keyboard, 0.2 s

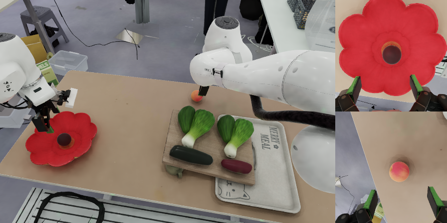R 144 633 692, -7 96 27, -18 25 -95, 81. L -410 629 494, 0 100 0, 9 0 -100, 81. Camera 744, 0 75 66, 100 0 0

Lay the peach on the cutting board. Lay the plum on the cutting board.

L> d2 f1 x1
